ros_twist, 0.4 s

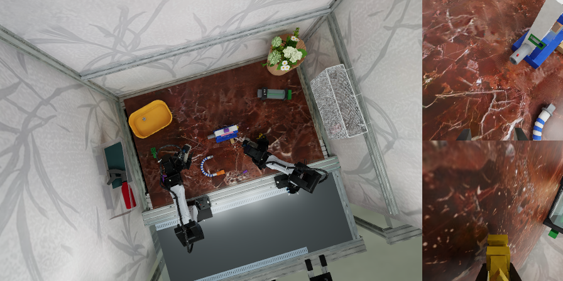R 283 -213 26, 63 -45 -64, 64 -16 75, 15. L 318 236 142, 49 -56 -67, -69 -72 9, 35. Camera 285 116 1378, 5 -1 -100, -27 -96 0

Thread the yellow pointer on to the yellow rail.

right_twist: {linear: {x: 0.001, y: 0.001, z: 0.000}, angular: {x: 0.00, y: -0.01, z: 0.00}}
right_gripper: {position: 0.027}
left_twist: {linear: {x: 0.000, y: 0.000, z: 0.000}, angular: {x: 0.00, y: 0.00, z: 0.00}}
left_gripper: {position: 0.036}
